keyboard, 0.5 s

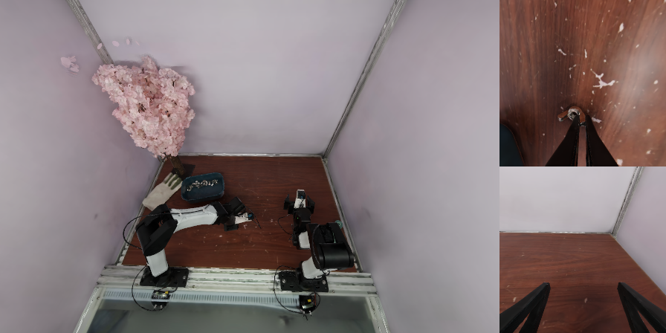R 245 820 456, 16 22 96, 99 -7 -15, 93. L -92 904 361, 17 96 24, 13 22 -97, 9. Camera 930, -1 77 63, 100 1 0

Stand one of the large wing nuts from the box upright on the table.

L> f11 x9
